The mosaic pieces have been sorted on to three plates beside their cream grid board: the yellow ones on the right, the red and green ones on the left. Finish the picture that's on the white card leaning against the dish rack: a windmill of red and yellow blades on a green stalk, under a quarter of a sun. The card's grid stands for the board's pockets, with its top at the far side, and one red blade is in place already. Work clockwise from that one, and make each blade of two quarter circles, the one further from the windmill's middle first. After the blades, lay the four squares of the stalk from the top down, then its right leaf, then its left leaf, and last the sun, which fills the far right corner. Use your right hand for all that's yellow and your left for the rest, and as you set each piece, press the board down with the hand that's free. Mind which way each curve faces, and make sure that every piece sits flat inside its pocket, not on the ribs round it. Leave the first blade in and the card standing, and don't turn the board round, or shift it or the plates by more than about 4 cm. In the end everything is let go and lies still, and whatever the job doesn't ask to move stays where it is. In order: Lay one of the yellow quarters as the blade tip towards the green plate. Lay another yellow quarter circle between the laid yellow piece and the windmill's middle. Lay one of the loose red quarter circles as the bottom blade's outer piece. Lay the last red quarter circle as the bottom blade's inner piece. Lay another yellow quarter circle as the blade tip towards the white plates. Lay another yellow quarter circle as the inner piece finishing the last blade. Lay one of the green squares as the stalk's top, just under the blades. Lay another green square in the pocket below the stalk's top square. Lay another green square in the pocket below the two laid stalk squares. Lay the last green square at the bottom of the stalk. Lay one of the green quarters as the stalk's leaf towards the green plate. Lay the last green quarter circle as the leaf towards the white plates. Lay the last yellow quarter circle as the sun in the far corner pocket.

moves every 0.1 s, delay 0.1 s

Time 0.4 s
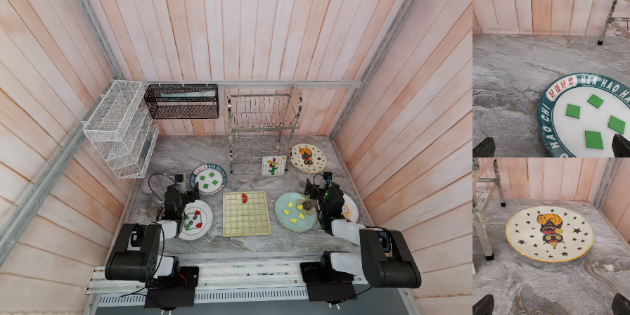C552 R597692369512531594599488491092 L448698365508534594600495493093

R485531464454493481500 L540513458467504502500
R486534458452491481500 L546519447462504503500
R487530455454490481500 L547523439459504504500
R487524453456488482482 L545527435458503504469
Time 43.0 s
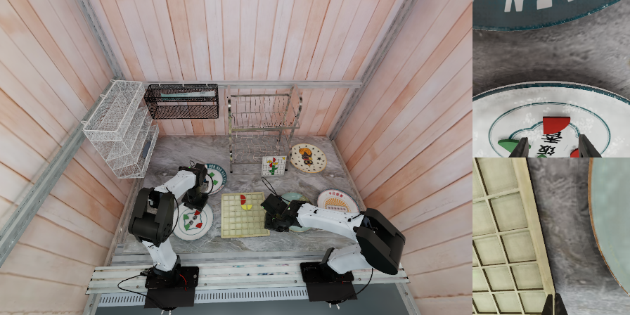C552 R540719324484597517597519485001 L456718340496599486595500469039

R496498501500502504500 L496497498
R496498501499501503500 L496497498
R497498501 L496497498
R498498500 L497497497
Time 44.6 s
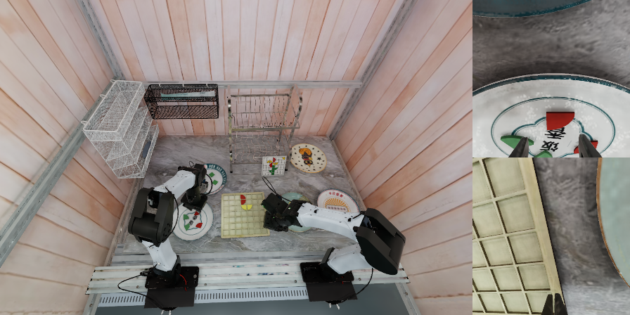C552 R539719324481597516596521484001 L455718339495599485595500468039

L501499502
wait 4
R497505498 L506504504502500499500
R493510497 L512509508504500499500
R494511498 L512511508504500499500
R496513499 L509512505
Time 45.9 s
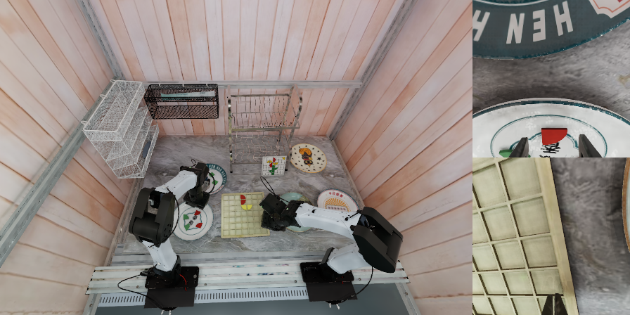C552 R536720325479596518596524484001 L458718343496600492595501468039

R505518496 L499515490495500501500
R505515496 L498517488494500502500
R505513496 L498518487493500502500
R505512495 L498518487494500502500
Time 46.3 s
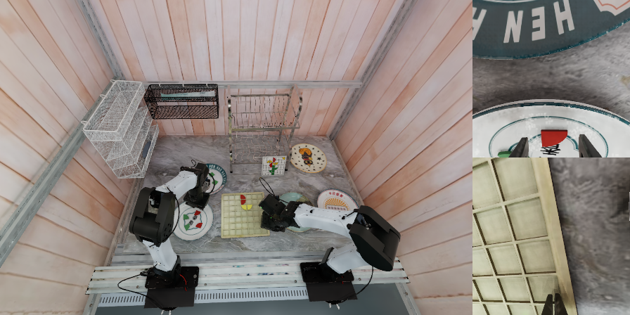C552 R536721325479596518596524484001 L458719342496599490595501468039

R506512495499501497500 L499515489495500501500
R506512495499501497500 L499513490495500501500
R505511496 L500511492496500501500
R506509495498500497500 L499511492496500501500
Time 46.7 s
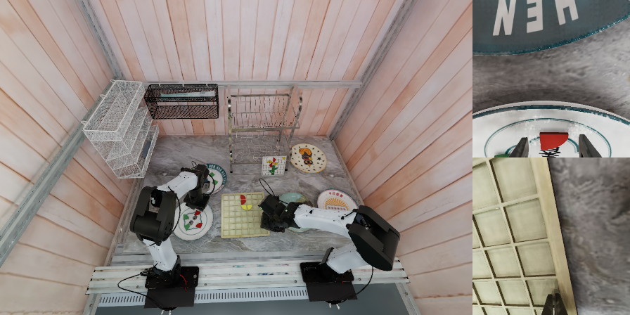C552 R536722325479596519596524483001 L457721341496599489595501468039

R506509495498500497500 L499511492496500501500
R506509495498500497500 L499511492496500501500
R506509495498500497500 L499509493497500501500
R506509495498500497500 L500505495
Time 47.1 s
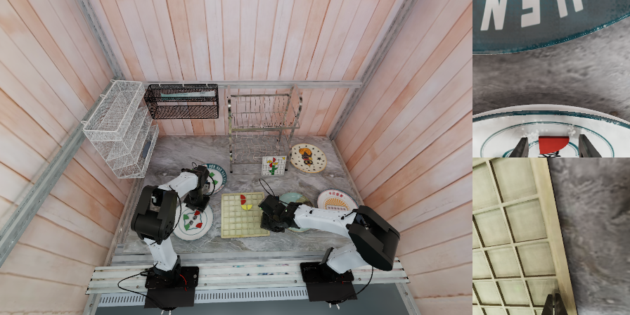C552 R536722325479596519596524483001 L457722340495599486595500468039

R506509495498500497500 L501503497
R506509495498500497500 L500503497
R506509495498500497500 L500504497
R506509495498500497500 L500504497
R506509495498500497500 L500504497499500500475
R506509495498500497500 L500504497499500500475
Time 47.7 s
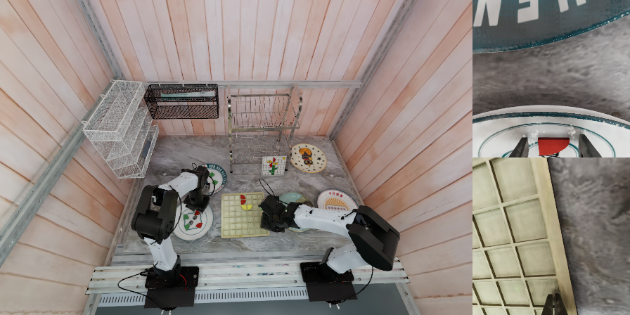C552 R536722325479596519596524483001 L457722340496599486595500468029

R506509495498500497500 L499504498499500501485
R506509495498500497500 L499504498499500501491
R506509495498500497500 L499504498499500501491
R506509495498500497500 L499504498499500501491
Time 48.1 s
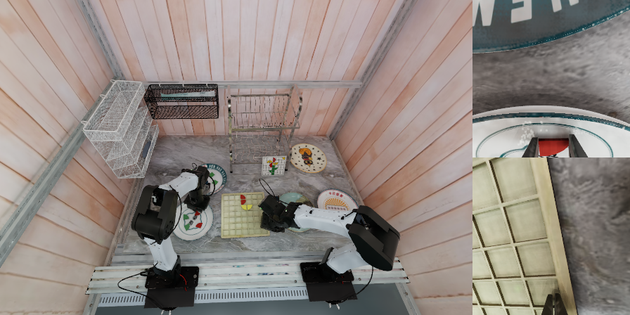C552 R536722325479596519596524483001 L458722340495599486595500468023

R506509495498500497500 L500496498
R506509495498500497500 L500488498
R507511494497500497500 L505476498
R508513493497500496500 L510464498
R510515492496500495500 L527458501
R511517490496500495500 L539458500
R511516490496500495500 L553465496501508497490
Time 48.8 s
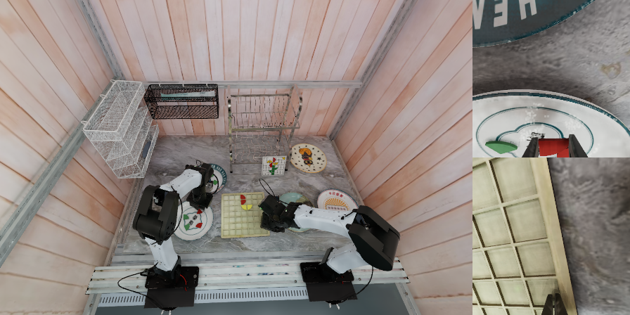C552 R536722325479596519596524483001 L465715341494599486594501466023

R511516491496500495500 L560473494500516495490
R511516490496500494500 L559484494499525494490
R511516490496500494500 L557491495499530493490
R511516490495500495500 L550495496500534492490
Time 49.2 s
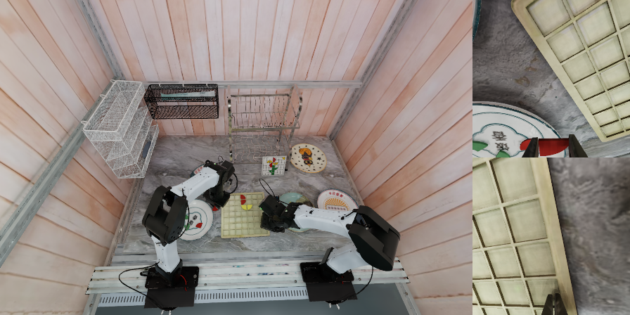C552 R536722325479596519596524483001 L484710340495599489584498445023

R511516491495500495500 L547495498501536491490
R511516490495500495500 L544497501502538491490
R511516490495500495500 L544498504503540490490
R511516490495500495500 L540501504504541490490
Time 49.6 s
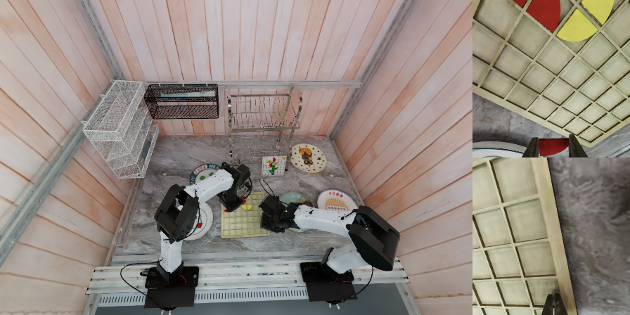C552 R536722325479596519596524484001 L497711338497599490559494419023

R511516490495500495500 L537503504505541490490
R511516490495500495500 L532507505505542490490
R511516490495500495500 L529510506506542489490
R511516490495500495500 L522512507505533490490
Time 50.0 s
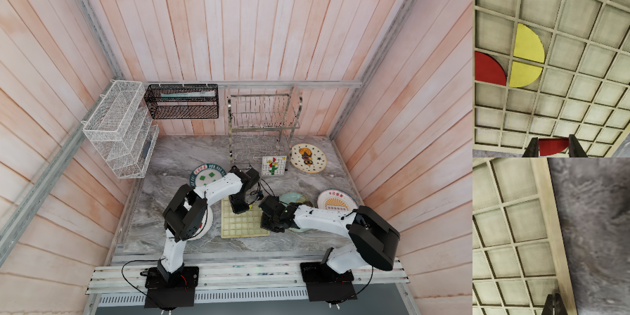C552 R536722325479596519596524484001 L506715338500600494523494403023

R511516490495500495500 L516513506504524492490
R511516490495500495500 L510510503502515495490
R511516490495500495500 L508505502501509496490
R511516490495500495500 L507500501500506496490
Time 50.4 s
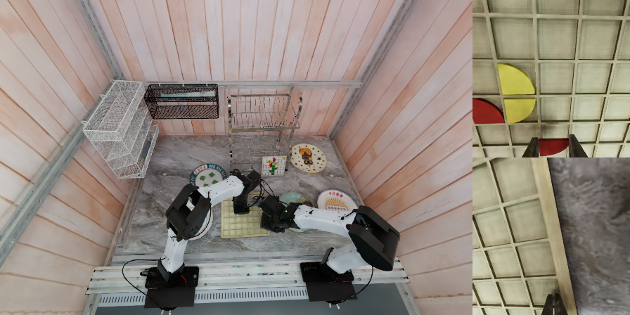C552 R536722325479596519596524484001 L508719339503600496505496400023

R511516491495500495500 L506498501500504497490
R511516490495500495500 L505498500499503497490
R511516490495500495500 L505498500499502497490
R511516490495500495500 L504498500
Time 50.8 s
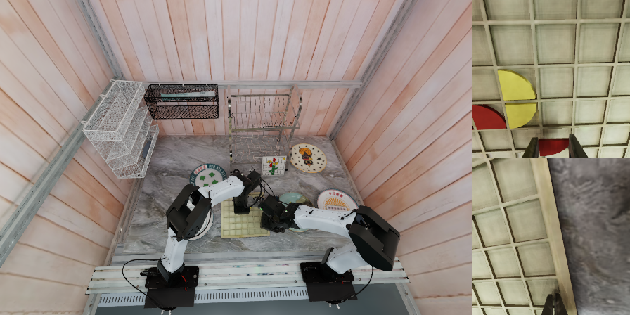C552 R536722325479596519596524484001 L509719339505600496502496400023

R511516490495500495500 L503498500
R511516491495500495500 L502498501
R511516490495500495500 L502498501
R511516490495500495500 L501498501
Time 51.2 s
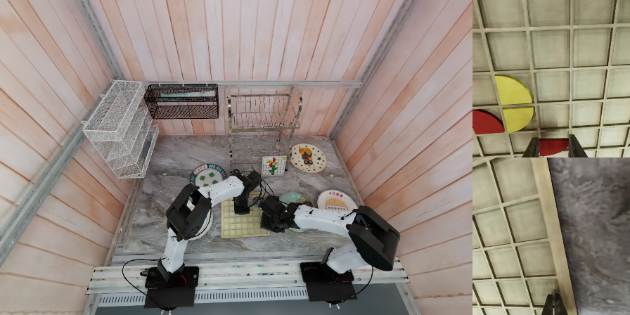C552 R536722325479596519596524483001 L509719339506600495501495400023

R511516490495500495500 L501498502
R511516490495500495500 L501498502
R511516490495500495500 L501498502
R511516490495500495500 L501498501
R511516490495500495500 L501498501
R511516490495500495500
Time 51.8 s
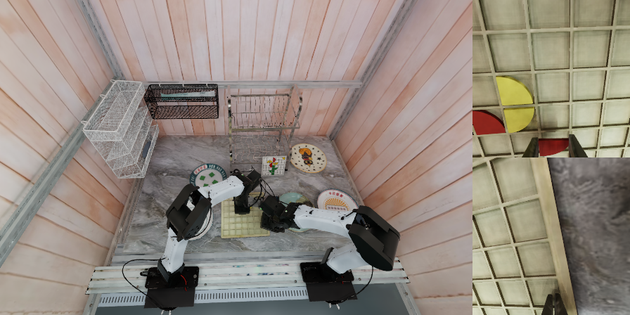C552 R536722325479596519596524483001 L510719339507600496501496400023

R511516490495500495500
R511516490495500495500
R511516490495500495500
R511516490495500495500
R513517489495500494500 L497500497
R515517489494500493500 L494501495
R516518488493500493500 L494501495
R518518487493500492500 L494501495
R517518486493500492500 L497500497
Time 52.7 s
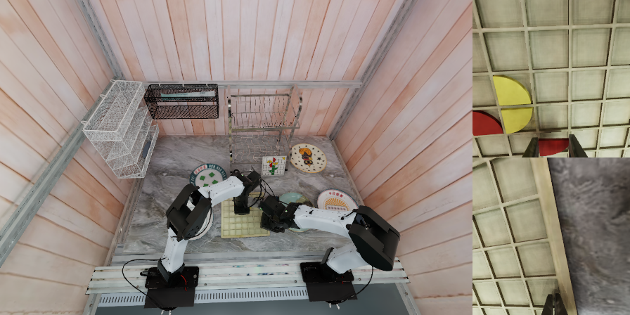C552 R536722325479596519596524483001 L509720339506600495501495400023

R516518486493499492500 L498502498
R516517487493499493500 L497504498
R516517488493500493500 L497506497
R516517487493500493500 L497506497
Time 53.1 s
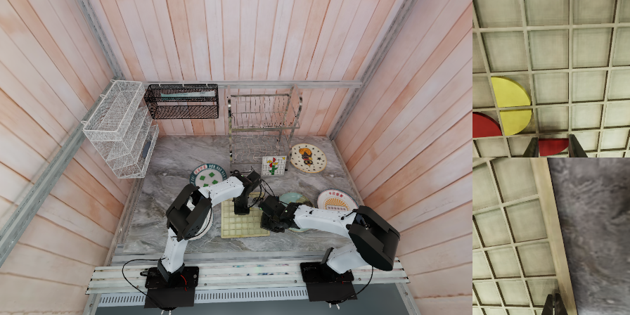C552 R536722325479596519596524483001 L509720339506600495501495400023

R516517487493499493500 L497505498
R516517487493499493500 L497504498
R515517487493499493500 L497503498
R515517486493499493500 L497503497
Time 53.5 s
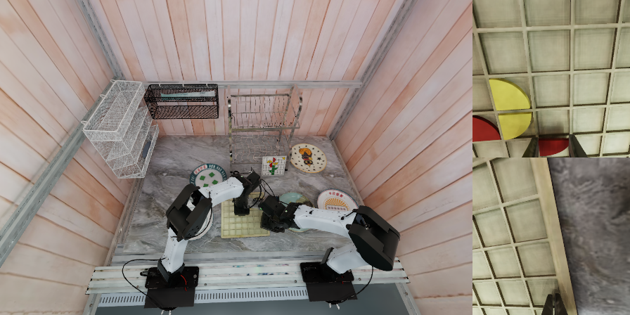C552 R536722325479596519596524483001 L509721339507600496501496400023

R515517486493499493500 L497502497
R515517487493499493500 L497502497
R516517487493499493500 L497502497
R515517487493499493500 L497502497
